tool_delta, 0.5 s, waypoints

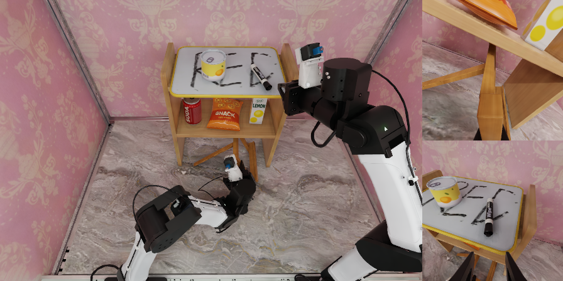R 191 379 487, -28 32 91, 95 -1 30, 36. L 104 744 496, 10 11 99, 90 -43 -4, 14. Camera 882, 0 77 63, 100 0 0

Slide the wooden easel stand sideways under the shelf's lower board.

R500500500500500500500 L503500507502502501486
